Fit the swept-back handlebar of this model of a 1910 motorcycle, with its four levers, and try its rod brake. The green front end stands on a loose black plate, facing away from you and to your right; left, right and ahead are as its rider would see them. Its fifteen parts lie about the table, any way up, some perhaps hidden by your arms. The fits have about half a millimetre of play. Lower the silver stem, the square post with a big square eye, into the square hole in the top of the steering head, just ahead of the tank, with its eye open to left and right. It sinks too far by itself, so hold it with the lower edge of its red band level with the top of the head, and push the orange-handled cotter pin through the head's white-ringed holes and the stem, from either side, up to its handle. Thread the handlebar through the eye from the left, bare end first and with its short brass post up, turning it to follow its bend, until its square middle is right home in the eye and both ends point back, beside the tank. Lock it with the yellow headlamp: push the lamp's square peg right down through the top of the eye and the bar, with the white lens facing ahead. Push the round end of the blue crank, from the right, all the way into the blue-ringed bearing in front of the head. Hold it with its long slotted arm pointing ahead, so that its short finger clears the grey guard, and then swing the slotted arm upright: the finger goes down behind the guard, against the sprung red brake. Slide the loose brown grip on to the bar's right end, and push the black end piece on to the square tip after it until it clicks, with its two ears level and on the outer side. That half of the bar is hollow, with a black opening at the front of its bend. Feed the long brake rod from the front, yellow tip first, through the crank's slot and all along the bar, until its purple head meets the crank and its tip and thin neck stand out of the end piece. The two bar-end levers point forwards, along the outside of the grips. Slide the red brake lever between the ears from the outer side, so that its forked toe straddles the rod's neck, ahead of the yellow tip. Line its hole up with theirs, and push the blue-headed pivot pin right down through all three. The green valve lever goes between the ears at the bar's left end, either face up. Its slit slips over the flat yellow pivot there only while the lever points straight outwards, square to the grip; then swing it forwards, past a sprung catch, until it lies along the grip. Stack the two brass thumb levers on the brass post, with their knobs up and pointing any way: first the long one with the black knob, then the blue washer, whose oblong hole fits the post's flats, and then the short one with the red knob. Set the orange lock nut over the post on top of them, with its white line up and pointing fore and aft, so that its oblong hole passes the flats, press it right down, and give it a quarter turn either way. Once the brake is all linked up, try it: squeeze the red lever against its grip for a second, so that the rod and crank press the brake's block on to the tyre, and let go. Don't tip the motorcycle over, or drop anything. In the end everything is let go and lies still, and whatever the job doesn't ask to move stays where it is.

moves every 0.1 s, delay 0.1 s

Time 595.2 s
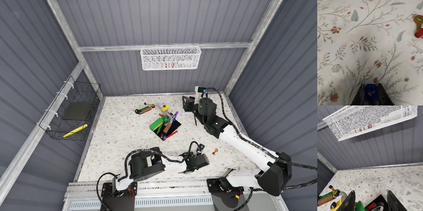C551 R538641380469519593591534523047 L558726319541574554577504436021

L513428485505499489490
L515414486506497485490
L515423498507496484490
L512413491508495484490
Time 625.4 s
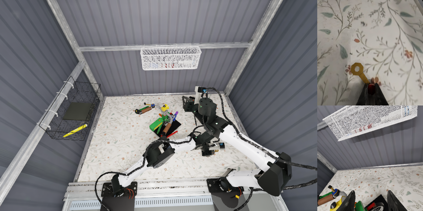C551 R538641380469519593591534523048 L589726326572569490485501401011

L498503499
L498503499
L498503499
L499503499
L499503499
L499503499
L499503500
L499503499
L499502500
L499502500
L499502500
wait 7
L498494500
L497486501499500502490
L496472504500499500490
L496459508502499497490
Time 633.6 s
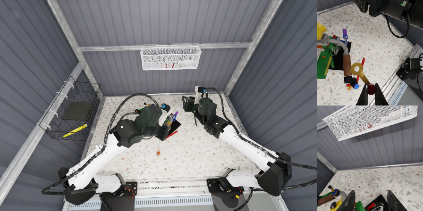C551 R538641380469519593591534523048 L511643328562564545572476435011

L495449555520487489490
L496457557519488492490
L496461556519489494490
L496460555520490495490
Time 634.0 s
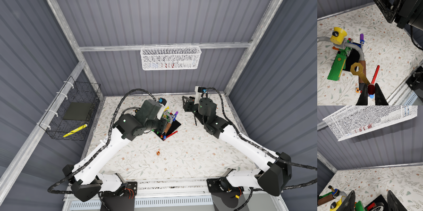C551 R538641380469519593591534523048 L507647341550568553582482445011

L495461555520491495490
L493463555519491496490
L492464556519491496490
L492465556519492497490
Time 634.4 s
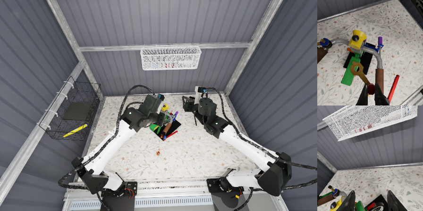C551 R538641380469519593591534523048 L502653353538573557588489454011

L490468555519492497490
L491466551519493497490
L491465553519493496490
L493462553520494496490
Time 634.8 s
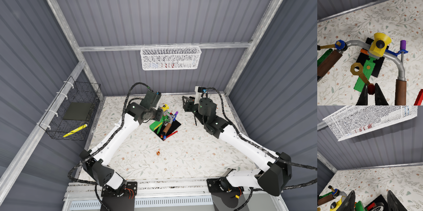C551 R538641380469519593591534523048 L497659362527577557592496461011

L496458548521495494490
L499461542521496494490
L501462538521497493490
L502463536521498492490
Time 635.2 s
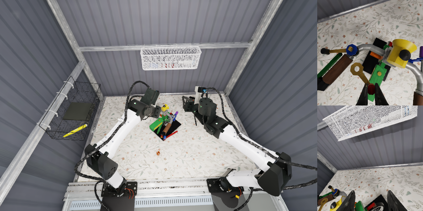C551 R538641380469519593591534523048 L493662368522578558594500465011

L503469534520498492490
L505471531519499493490
L507468529519500492490
L508464529520500492490
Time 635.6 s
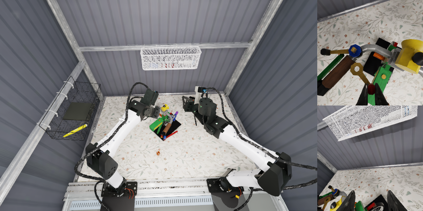C551 R538641380469519593591534523048 L492667370520579558594501466011

L508464528520500492490
L507464527519500492490
L507464526519500492490
L507460526520500491490
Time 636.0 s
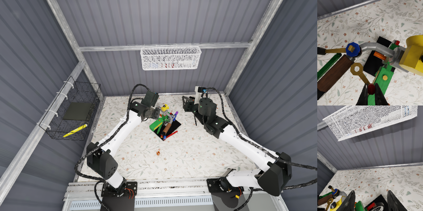C551 R538641380469519593591534523048 L492670370520580557594501466011

L507458527520500491490
L507454527521500491490
L507451527521500491490
L507452527521500491490
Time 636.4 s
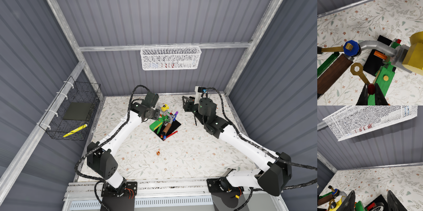C551 R538641380469519593591534523048 L492671370519580557594501466011

L507452526520500491490
L507453525520499491490
L507455523518499491490
L507459520517499492490
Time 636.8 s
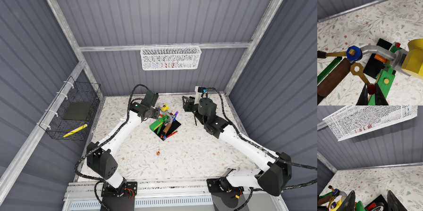C551 R538641380469519593591534523048 L492667373521576562594502466011

L508470515513500493490
L508479513510500494490
L508482512509501495490
L506491507505500497490
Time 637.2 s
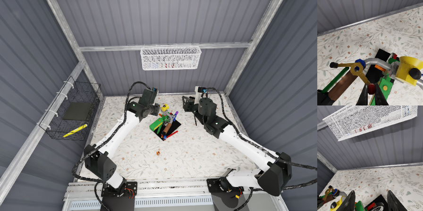C551 R538641380469519593591534523048 L493659376524568570594500467011

L503501503
L502506500
L501507499
L501508498497500501490
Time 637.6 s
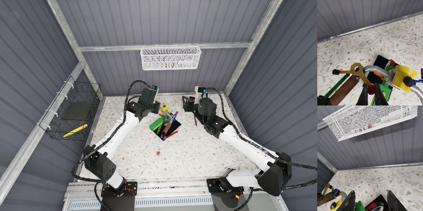C551 R538641380469519593591534523048 L494658377525565572594500467011

L500508498497500501490
L500508498497500501490
L500508498497500501490
L500508498497500501490
L500507498
L500507499
L500506499
L500505500
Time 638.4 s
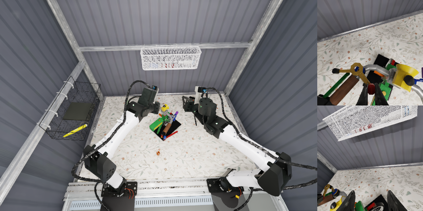C551 R538641380469519593591534523048 L493659377525566571594500467011

L500503500
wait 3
L501501500
L501502501501501500490
L500504501
L499505501
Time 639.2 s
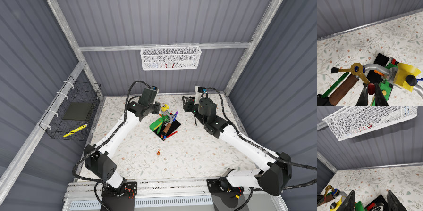C551 R538641380469519593591534523048 L493660377524568570594501467011

L500502502
L501498503503501499490
L501497504504501499490
L501497504504501499490
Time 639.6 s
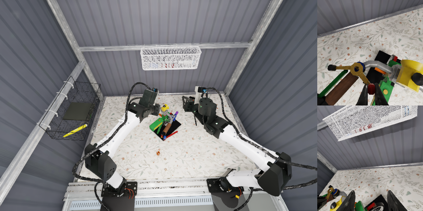C551 R538641380469519593591534523048 L493663376523569569594501467011

L501498503504501499490
L501497503504501498490
L500498502503501499490
L500498501503501499490
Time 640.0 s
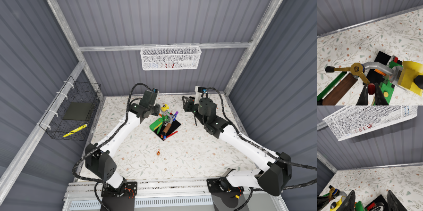C551 R538641380469519593591534523048 L493665377523568569594501467011

L500498500
L500499500
L500496500503501499490
L500493500503501499490
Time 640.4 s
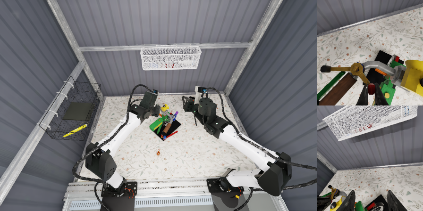C551 R538641380469519593591534523048 L493667377523569569594501467011

L500491499503501499490
L500491499503501499490
L500491499503501499490
L500491499503501499490
L500491499503501499490
L500491499503501499490
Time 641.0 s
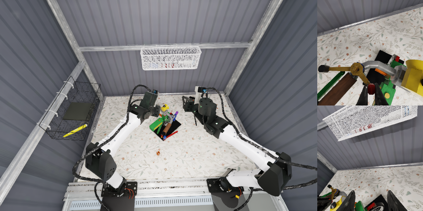C551 R538641380469519593591534523048 L493667377523568569594501467011

L500492500503501499490
L500494500
L500496501
L500496502
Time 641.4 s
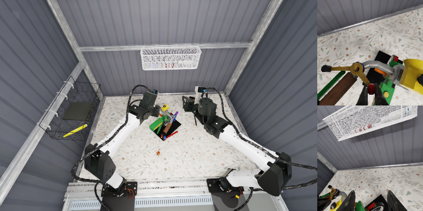C551 R538641380469519593591534523048 L493666377524568570594501466011

L500496502
L500496502
L500496502
L500496501
L500496501
L500496501
L500496501
L500497501
L501500501
L501503501502501500490
L501504501
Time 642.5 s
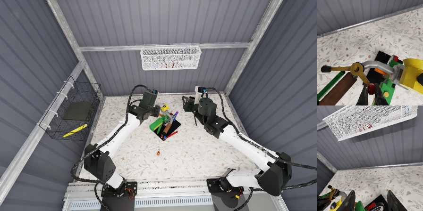C551 R538641380469519593591534523048 L493666377525567570594501466011

L501505501
L501506501
L501506501
L501506501
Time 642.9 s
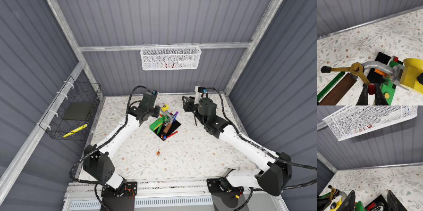C551 R538641380469519593591534523048 L494666377526565571594501465011

L500505500
L500505500
L500506500
L500505500
L500505500
L500505500
